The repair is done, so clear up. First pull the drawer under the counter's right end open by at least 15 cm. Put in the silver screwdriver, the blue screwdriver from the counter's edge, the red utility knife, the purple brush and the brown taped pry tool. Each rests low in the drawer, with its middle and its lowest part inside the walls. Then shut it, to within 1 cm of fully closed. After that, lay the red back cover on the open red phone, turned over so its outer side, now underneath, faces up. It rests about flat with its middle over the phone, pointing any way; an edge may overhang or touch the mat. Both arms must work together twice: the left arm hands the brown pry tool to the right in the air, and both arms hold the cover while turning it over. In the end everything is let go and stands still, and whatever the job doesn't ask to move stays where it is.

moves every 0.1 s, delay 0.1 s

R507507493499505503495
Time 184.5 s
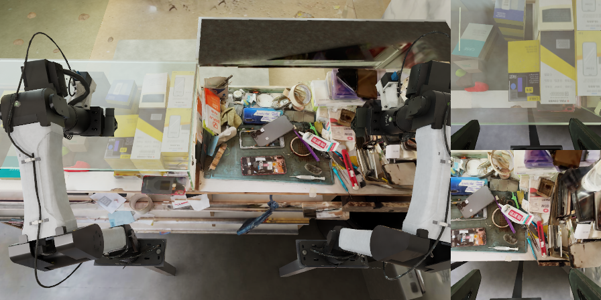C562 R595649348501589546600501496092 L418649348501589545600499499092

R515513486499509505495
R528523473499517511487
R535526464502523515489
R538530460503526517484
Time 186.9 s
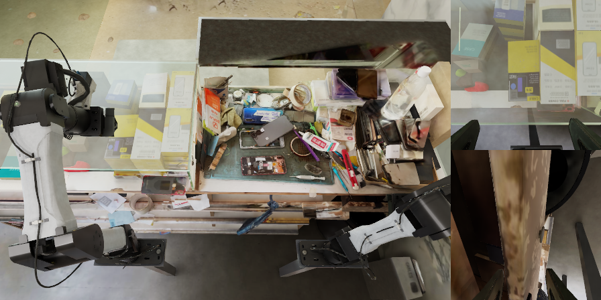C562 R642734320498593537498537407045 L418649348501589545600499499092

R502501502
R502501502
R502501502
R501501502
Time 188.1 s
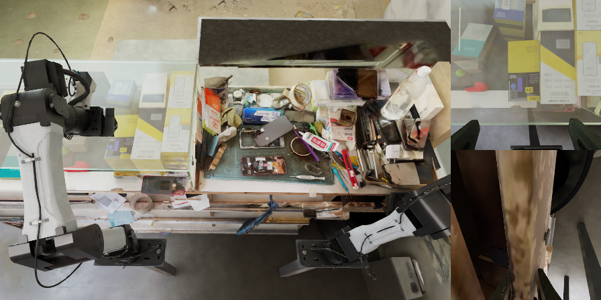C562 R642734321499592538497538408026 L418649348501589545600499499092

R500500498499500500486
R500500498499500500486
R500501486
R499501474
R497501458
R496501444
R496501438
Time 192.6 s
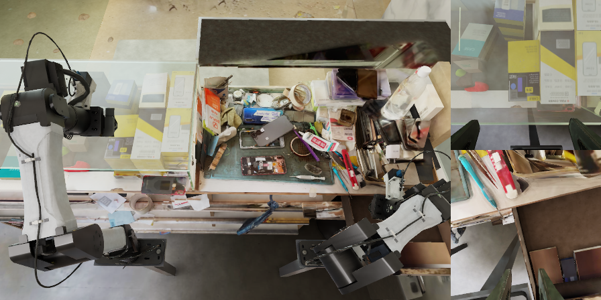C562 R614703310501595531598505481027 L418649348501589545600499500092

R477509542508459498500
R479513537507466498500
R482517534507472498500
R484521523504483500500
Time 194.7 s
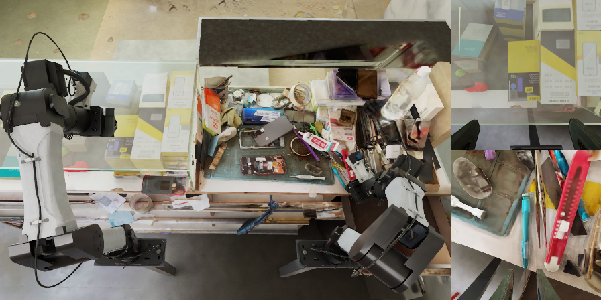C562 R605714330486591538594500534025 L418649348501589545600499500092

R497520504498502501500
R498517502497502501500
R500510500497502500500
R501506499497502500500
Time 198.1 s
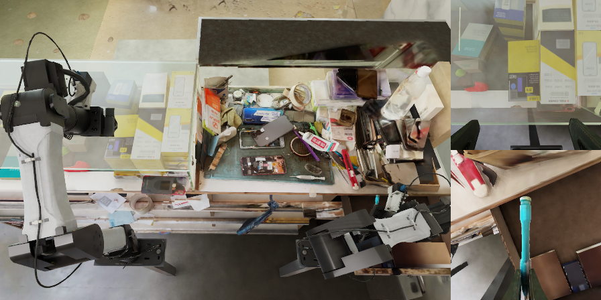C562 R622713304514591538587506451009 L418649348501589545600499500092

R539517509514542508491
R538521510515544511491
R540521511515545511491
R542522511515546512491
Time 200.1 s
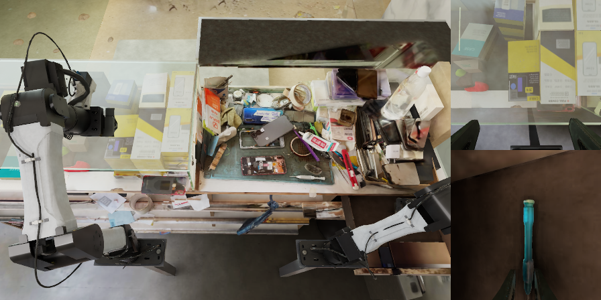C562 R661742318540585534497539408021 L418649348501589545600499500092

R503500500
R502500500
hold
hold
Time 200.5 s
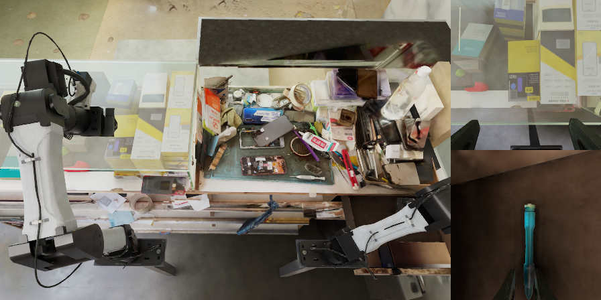C562 R662742318540585534497538408021 L418649348501589545600499500092

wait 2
R494488496
R488477492
R480459487500498499500
R479444485501497496500
R476443490498489495500
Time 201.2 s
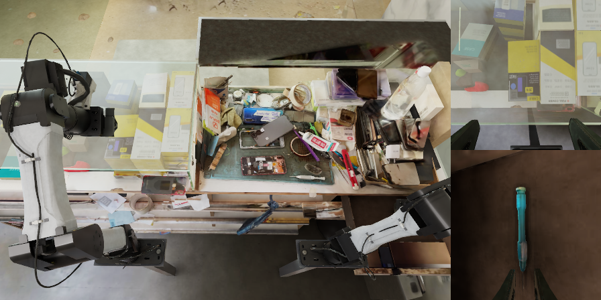C562 R656736314534589531494535407021 L418649348501589545600499500092

R473449496496482496500
R466460503492473499500
R467462510491466499500
R470458515491460497500
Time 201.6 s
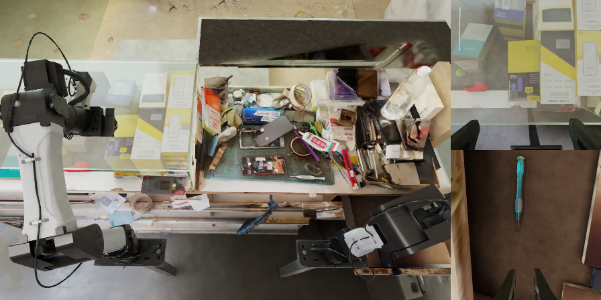C562 R642724309522594527506526404021 L418649348501589545600499500092

R470457517491457496500
R468458518490456497500
R467460517489455497500
R470464524490455494500
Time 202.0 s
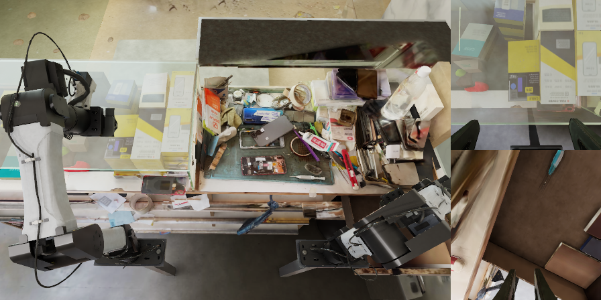C562 R627714312502598518545516412021 L418649348501589545600499500092

R472467531492455492500
R478473545496456488508
R483479555499458485508
R486485564500459484500
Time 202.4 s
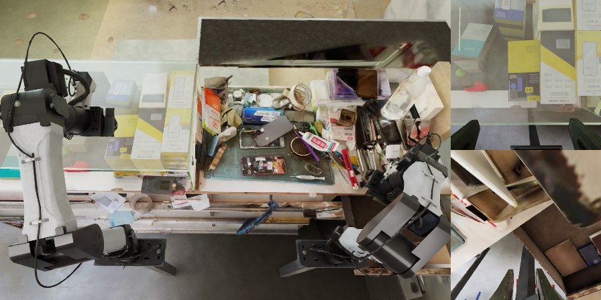C562 R615706322499600508582505444026 L418649348501589545600499500092

R488488568501459483500
R490487568502461483500
R491487564503463484500
R495495554503470487500
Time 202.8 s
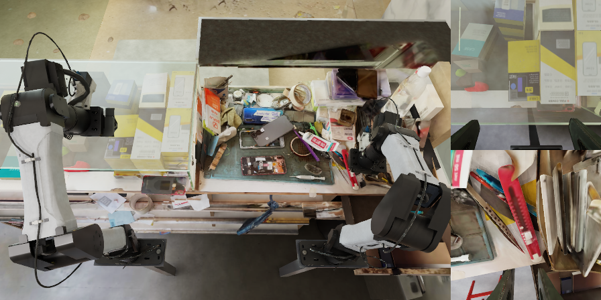C562 R608705343510599508599491485028 L418649348501589545600499500092

R499503545503475489500
R502509528502483492500
R504510518502489495500
R503503510503494497500
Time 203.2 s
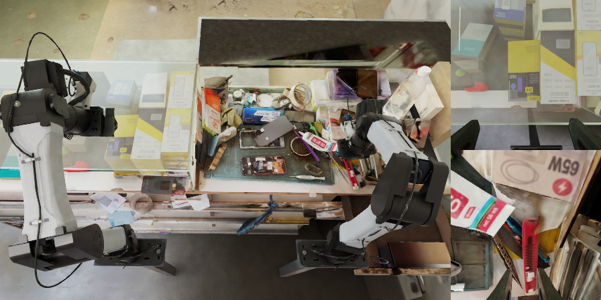C562 R607709356517598512598482508028 L418649348501589545600499500092

R501499505503496498500
R500497503503497499500
R499497502502498499500
R499497501
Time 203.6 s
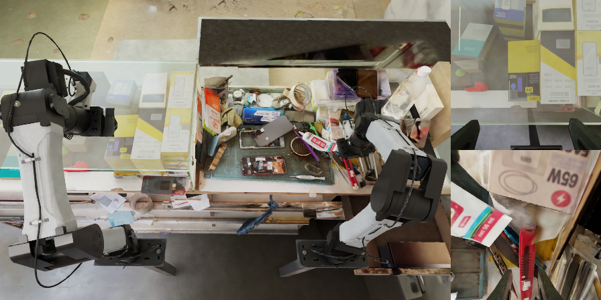C562 R608710358518597513598481511028 L418649348501589545600499500092

R499497501
R499497501
R498497500
R498498499
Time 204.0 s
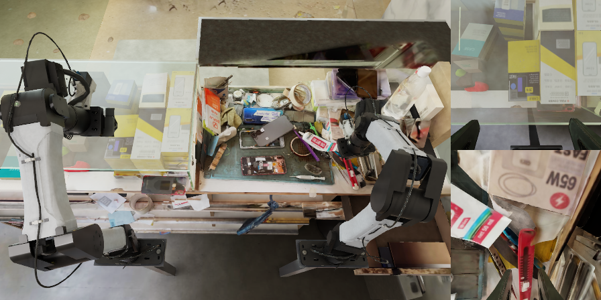C562 R608710358518597514597480511028 L418649348501589545600499500092

R499498499
R499497499
R499496500
R500498500
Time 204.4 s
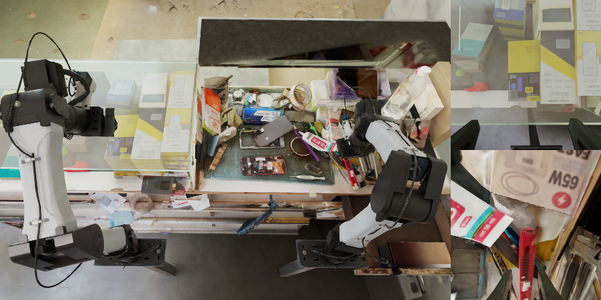C562 R608709358518597515597480512028 L418649348501589545600499500092

hold
hold
hold
R501508501
R502516501
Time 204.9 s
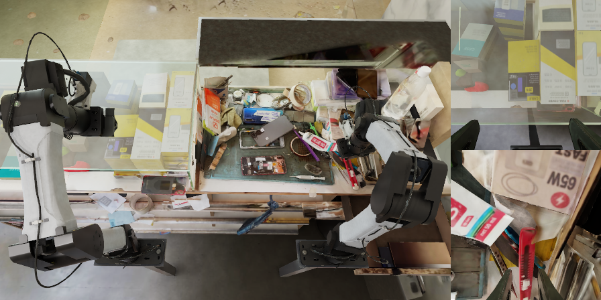C562 R608709358519597515597480512028 L418649348501589545600499500092

R503522500
R504526499
R503527499496499502500
R502526499495499502500
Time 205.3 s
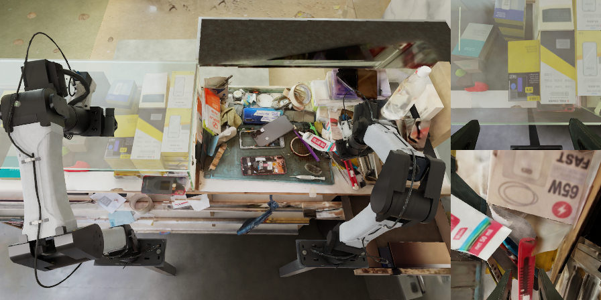C562 R608713360519596519597478512028 L418649348501589545600499500092

R502519498496500502500
R502514497497500501500
R502511496497501501500
R502510496496501501500
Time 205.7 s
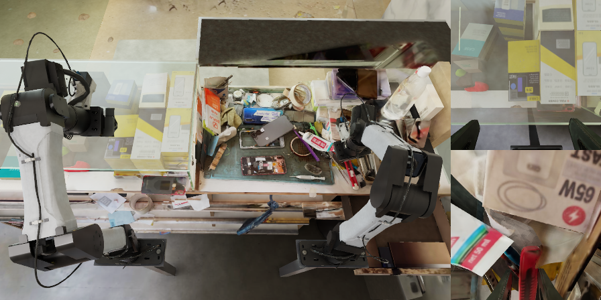C562 R609716360519596518597478513028 L418649348501589545600499500092

R502509497497501502500
R502509497497501502500
R502507497497501501500
R501505498
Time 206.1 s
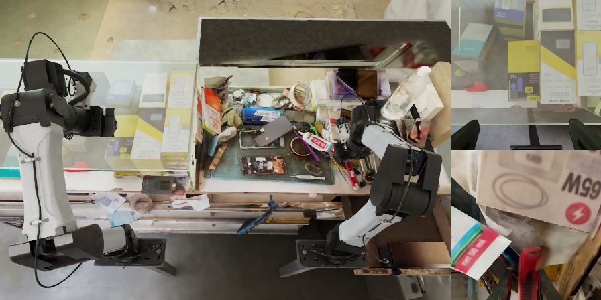C562 R609718360519597517597479513028 L418649348501589545600499500092

R500502500
R500502500
hold
hold
hold
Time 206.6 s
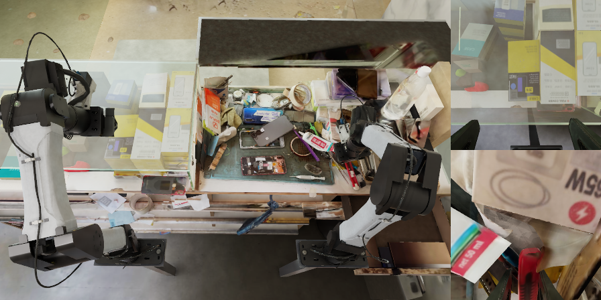C562 R609718360519597516597479513028 L418649348501589545600499500092

hold
hold
hold
R500501500500500501471
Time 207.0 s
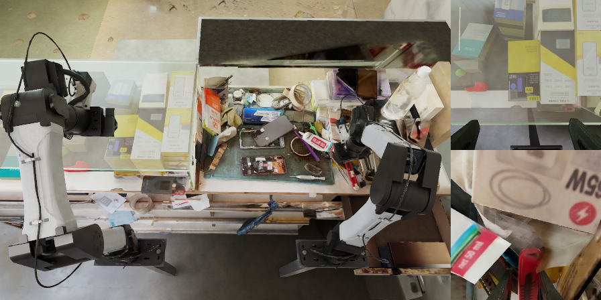C562 R609718360519597515597479513028 L418649348501589545600499500092

R500501500500500501471
R500501500500500500480
R501501499500500500480
R501501499500500500480
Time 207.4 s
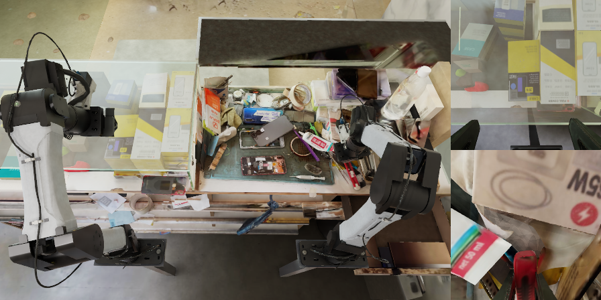C562 R609718360519597515597479513021 L418649348501589545600499500092

R498494492500501501490
R495487484500502502490
R492470477500509509490
R489453474502516514490
R500448469509525512490
R512449465515531506490
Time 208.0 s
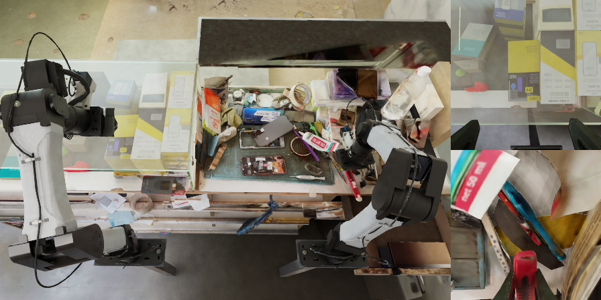C562 R607714347510600502599490505021 L418649348501589545600499500092

R519458450513534503490
R518471437508534503490
R518479433506534503490
R520481434506533502490
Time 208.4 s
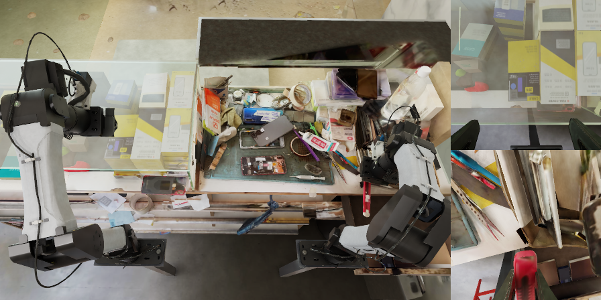C562 R617702326507600506593496463021 L418649348501589545600499500092

R531489442506535502490
R541498451505536501490
R551512467503535502490
R559520483502534501490
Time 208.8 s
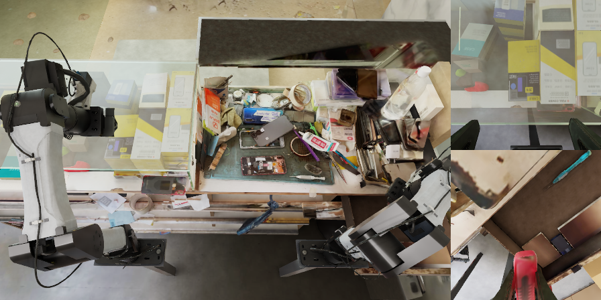C562 R629701308506600505571499430021 L418649348501589545600499500092

R566522494502535501490
R571518498502537498490
R574517498502539497490
R573518496501540497490
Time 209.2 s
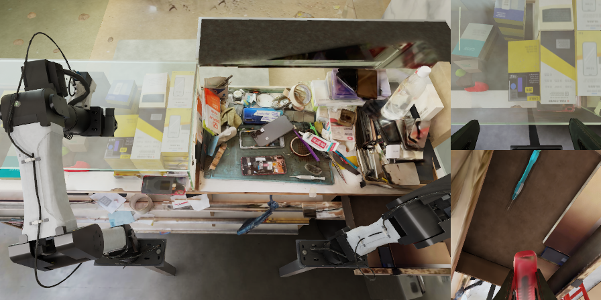C562 R649713305501600502541501409021 L418649348501589545600499500092

R565521497501536496490
R557525498500531496490
R540527499500523496490
R531529500499517495490
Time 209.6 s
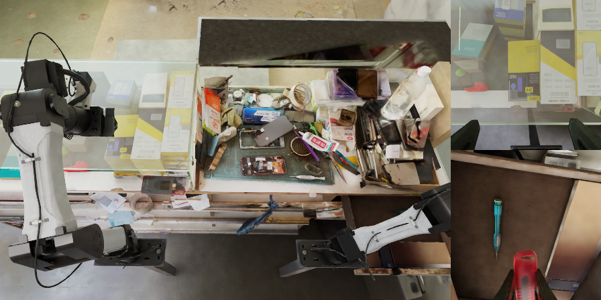C562 R667725305499600501508501400021 L418649348501589545600499500092

R519527500499510495490
R515527501499506495490
R510521500499504496490
R503519498499503498490
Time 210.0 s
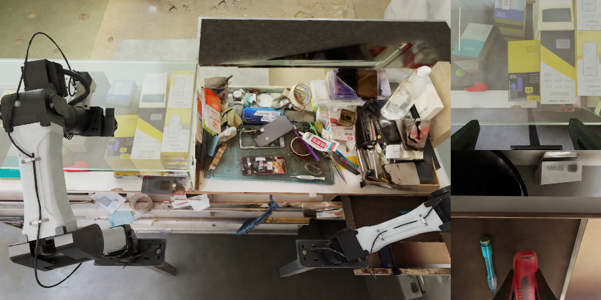C562 R673738306502600501498501400021 L418649348501589545600499500092

R500510498499502498490
R499503498
R500497498499502498514
R501496499499502498513
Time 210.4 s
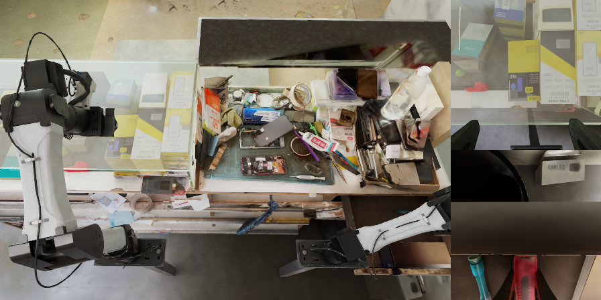C562 R673742305502600501497501400021 L418649348501589545600499500092

R501496499499502498511
R501496499
R501496499
R502495500
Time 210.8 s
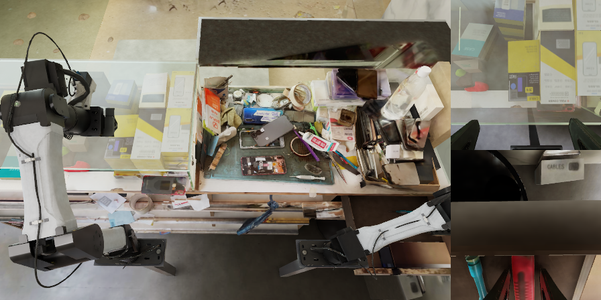C562 R673743305502600501496501400032 L418649348501589545600499500092

R503494500
R503494501
R503494501
R503494502
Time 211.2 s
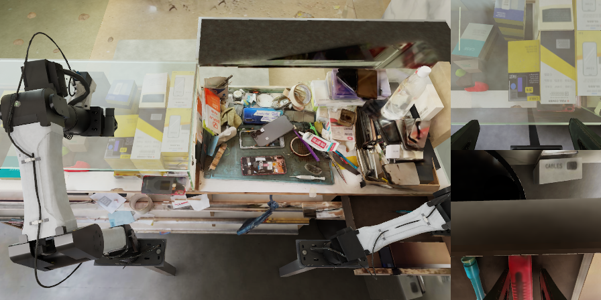C562 R673743305502600500495500400032 L418649348501589545600499500092

R503494502
R502495501
R501498501
hold
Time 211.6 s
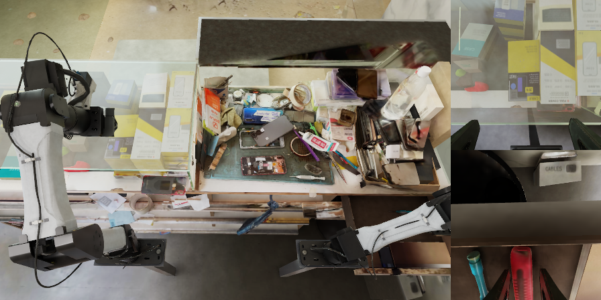C562 R673741305503600500495500400032 L418649348501589545600499500092

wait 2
R499487500
R498473500
R490453502
R485440506
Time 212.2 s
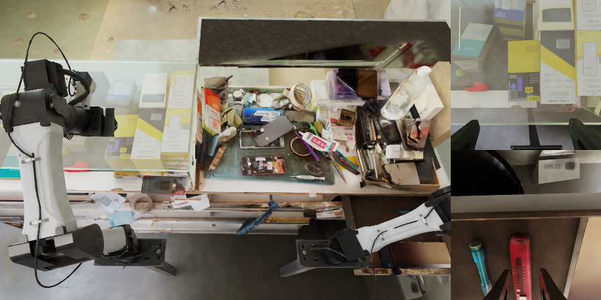C562 R670735304501600499495499400032 L418649348501589545600499500092

R467448510501500497500
R447465515
R430481516
R426487515499501504500
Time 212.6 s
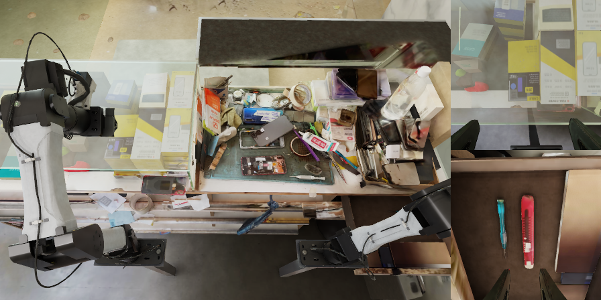C562 R659720307506600501497501400032 L418649348501589545600499500092

R429486514499502502500
R430485514499503501500
R430485513499504502500
R431485513499505502500
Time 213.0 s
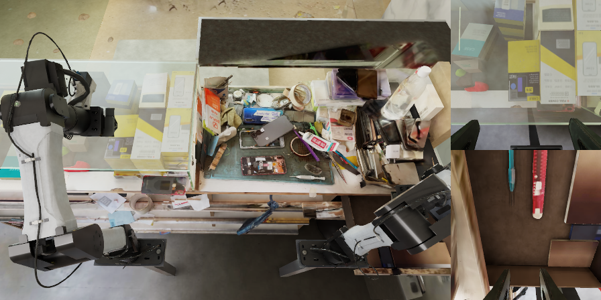C562 R634714311505600501500501400032 L418649348501589545600499500092

R432485513499506501500
R432486514499507501500
R435488518499509502500
R439490521498510502500
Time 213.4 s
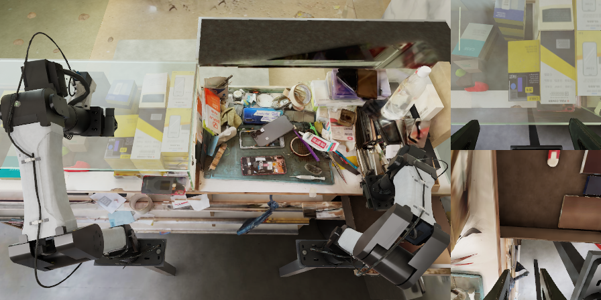C562 R610707317505600502504502400032 L418649348501589545600499500092

R442493530498512503500
R445492540499514503500
R448490550500515503500
R447491552499514504500
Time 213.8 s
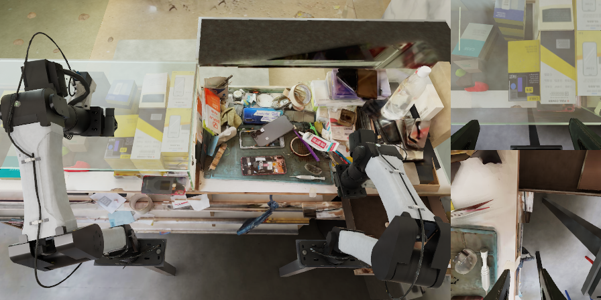C562 R587705327503600500502500400032 L418649348501589545600499500092

R453500546500513504500
R459509540500511504500
R474516525499509503500
R485519516498507503500
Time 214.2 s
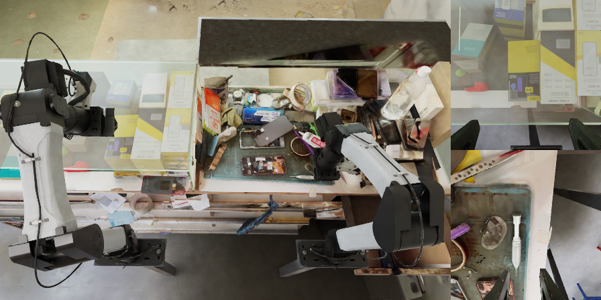C562 R575706338501600501495501400032 L418649348501589545600499500092

R493513508498504502500
R495509503497502502500
R496507499497501501500
R496507499496500501500
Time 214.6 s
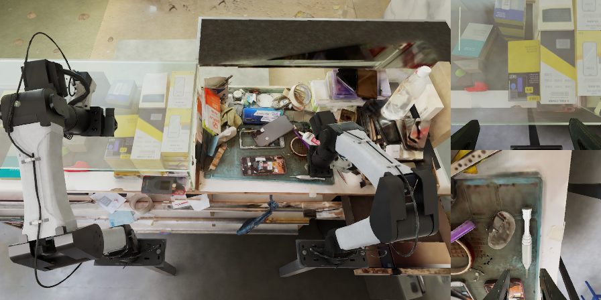C562 R573709341500600503491502400032 L418649348501589545600499500092

R496507499496500501500
R496507498496500501500
R497505499497500501500
R498502500
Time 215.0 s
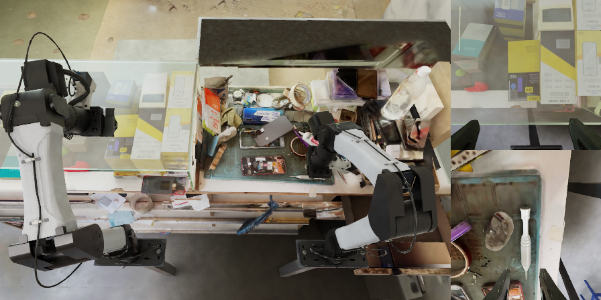C562 R572710341500600500490500400032 L418649348501589545600499500092

hold
hold
hold
R500498501
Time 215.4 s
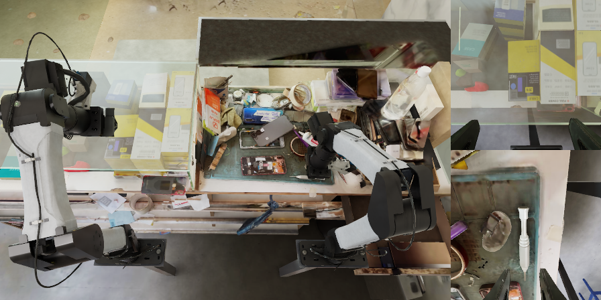C562 R572711341499600499490499400032 L418649348501589545600499500092

R500499501
R500498502
R500498502
R500498502
R499499503
R500499502
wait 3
R499507500
R498515499
R498523497
R499529490497499500500
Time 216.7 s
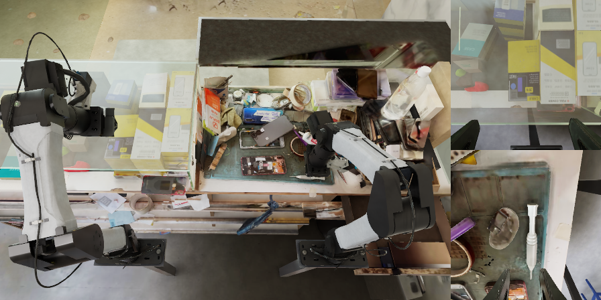C562 R571711344499600503490502400032 L418649348501589545600499500092

R501528486495499499500
R501524487496500499500
R501517489496500500500
R501513488496500500500
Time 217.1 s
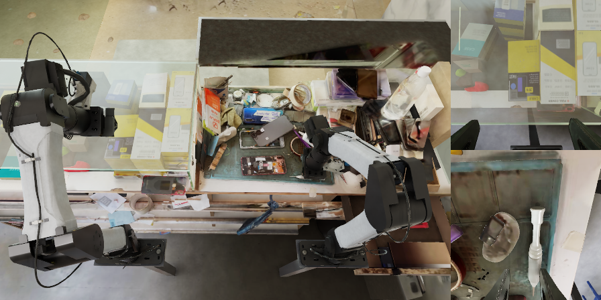C562 R571717344499600502491502400032 L418649348501589545600499500092

R501510488497500500500
R502509489
R502509489497500499500
R502508489
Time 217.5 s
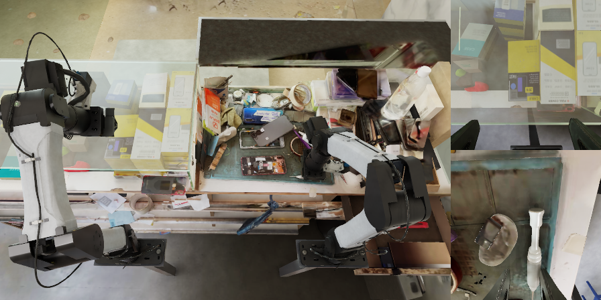C562 R571719343499600502491501400032 L418649348501589545600499500092

R501506492
R501503495
R500501498
hold
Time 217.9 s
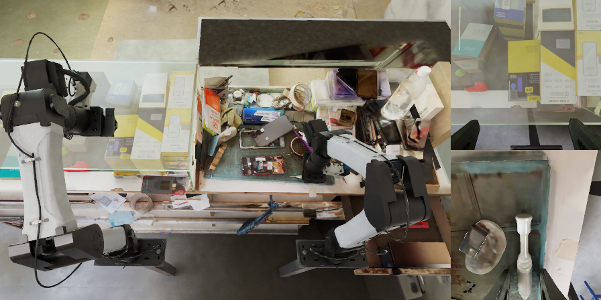C562 R571720341499600499491499400032 L418649348501589545600499500092

hold
hold
hold
R501500501500500500467
R501500501500500500467
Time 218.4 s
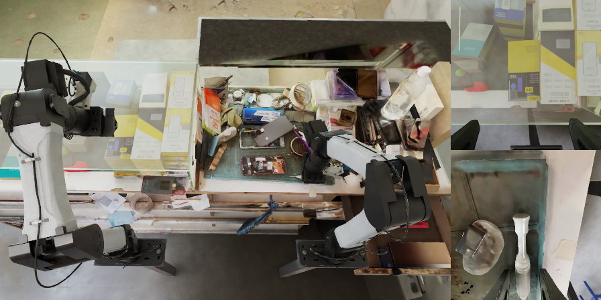C562 R571720341499600499491499400023 L418649348501589545600499500092

R501500500500500500488
R501500500500500500488
R501500500500500500488
R503486499
R505473498
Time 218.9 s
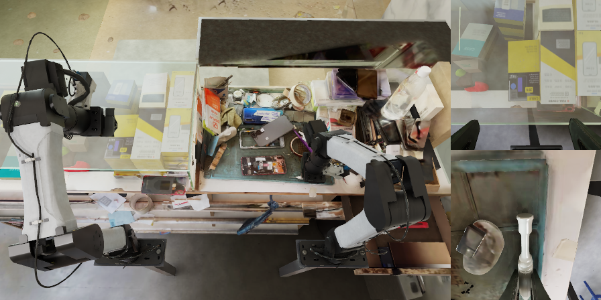C562 R571720340499600499491499400013 L418649348501589545600499500092

R523462495504498500490
R540455501512497501490
R558459496515495500490
R566468489513491499490
